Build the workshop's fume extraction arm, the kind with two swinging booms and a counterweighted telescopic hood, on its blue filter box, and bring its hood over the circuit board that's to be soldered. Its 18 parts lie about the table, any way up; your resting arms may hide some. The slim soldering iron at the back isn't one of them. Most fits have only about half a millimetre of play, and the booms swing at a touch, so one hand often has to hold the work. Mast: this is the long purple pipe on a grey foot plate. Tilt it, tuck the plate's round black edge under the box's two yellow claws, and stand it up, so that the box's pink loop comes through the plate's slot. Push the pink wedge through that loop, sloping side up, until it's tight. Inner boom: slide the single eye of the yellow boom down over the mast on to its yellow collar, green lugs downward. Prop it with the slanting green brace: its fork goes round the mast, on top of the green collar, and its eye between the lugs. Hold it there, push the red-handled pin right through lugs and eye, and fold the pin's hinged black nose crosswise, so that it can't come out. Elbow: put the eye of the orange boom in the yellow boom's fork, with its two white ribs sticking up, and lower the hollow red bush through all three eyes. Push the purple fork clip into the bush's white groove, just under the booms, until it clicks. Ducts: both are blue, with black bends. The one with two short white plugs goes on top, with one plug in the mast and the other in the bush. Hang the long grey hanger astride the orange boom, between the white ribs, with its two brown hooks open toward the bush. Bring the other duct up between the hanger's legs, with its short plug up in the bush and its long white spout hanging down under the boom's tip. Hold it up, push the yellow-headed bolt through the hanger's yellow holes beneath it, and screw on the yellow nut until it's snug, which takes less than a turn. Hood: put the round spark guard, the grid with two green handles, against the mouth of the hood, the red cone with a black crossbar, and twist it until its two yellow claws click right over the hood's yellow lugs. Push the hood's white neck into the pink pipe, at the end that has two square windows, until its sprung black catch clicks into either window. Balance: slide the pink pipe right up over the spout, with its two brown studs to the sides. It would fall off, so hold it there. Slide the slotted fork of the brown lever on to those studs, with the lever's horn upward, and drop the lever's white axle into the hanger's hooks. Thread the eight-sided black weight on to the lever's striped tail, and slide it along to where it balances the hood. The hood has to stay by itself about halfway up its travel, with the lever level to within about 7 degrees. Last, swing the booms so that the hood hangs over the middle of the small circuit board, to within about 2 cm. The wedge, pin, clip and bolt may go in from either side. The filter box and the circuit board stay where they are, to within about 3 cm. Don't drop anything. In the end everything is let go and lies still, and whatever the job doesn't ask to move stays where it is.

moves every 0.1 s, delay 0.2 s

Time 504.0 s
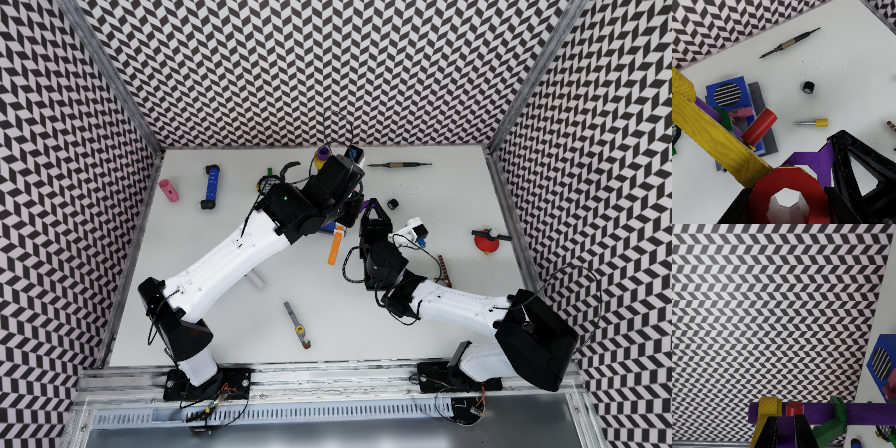C561 R521669359500499600501600501011 L507660355534571562588499453045

hold
hold
hold
hold
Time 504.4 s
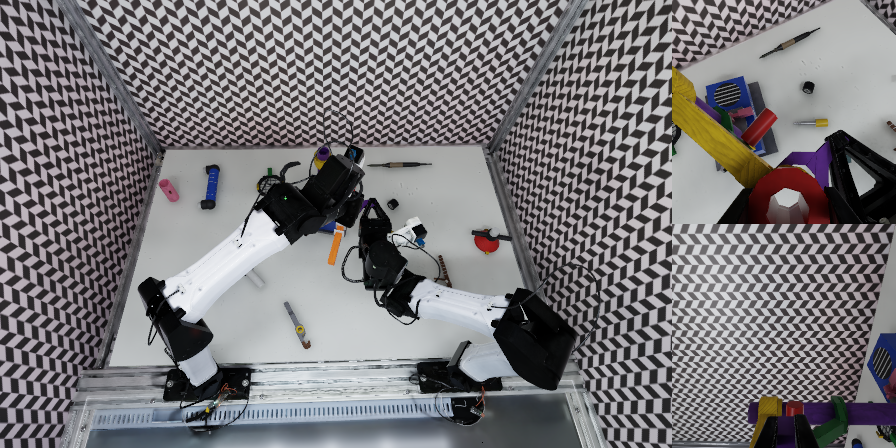C561 R521669359500499600501600501011 L507660355534571562588499453045

R497500499
R494501499
R494501499
R494501499
R494501498
R493501498
R494501498
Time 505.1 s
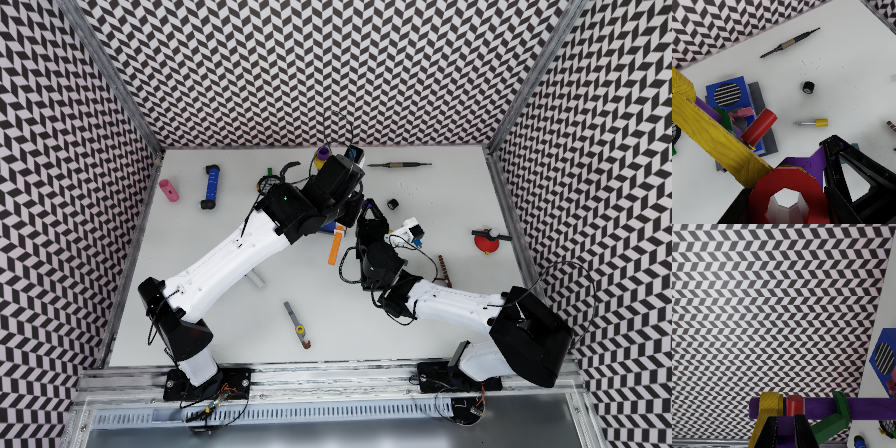C561 R519669359500499600500600501011 L507660355534571562588499453045

R497501499
R498501499
R498501500
R498501500
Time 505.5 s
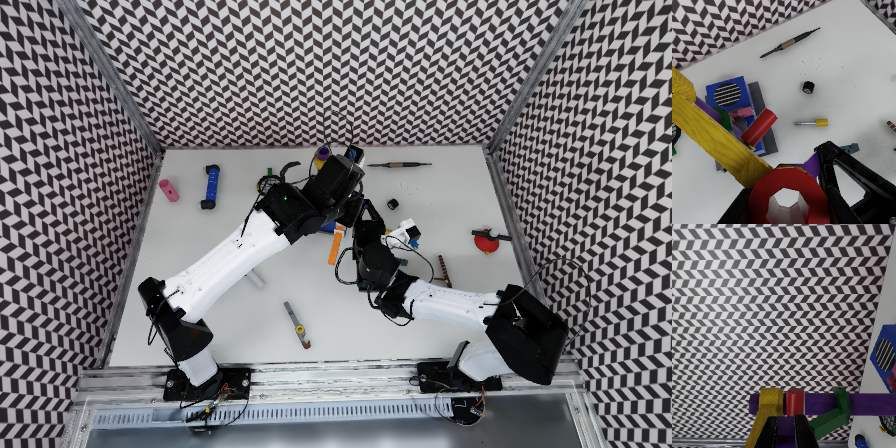C561 R518669358500499600499600501011 L507660355534571562588499453045

R498501500
R498501500
R498501500
R498501500
R498501500
R498501500
R498501500
R498501500
R498501500
R498501500500499500514 L500500500500500500514
R498501500500499500514 L500500499500500500514
